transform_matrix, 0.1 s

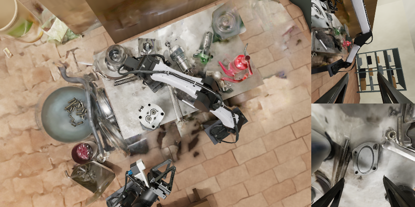R 419 -103 64, 2 -13 -99, -100 -9 -1, 83. L 72 48 286, 33 -94 7, -22 -1 97, 61. Camera 216 14 894, 11 -8 -99, -56 -83 0
right matrix: 0.088 -0.996 0.024 0.419 -0.988 -0.090 -0.128 -0.103 0.129 -0.012 -0.992 0.064; gripper: 0.083
left matrix: 0.917 -0.224 0.331 0.072 0.338 -0.006 -0.941 0.048 0.213 0.974 0.071 0.286; gripper: 0.061

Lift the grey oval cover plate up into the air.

right matrix: 0.090 -0.996 0.018 0.418 -0.987 -0.092 -0.134 -0.104 0.135 -0.006 -0.991 0.061; gripper: 0.082
left matrix: 0.917 -0.225 0.331 0.072 0.338 -0.005 -0.941 0.048 0.213 0.974 0.072 0.286; gripper: 0.062
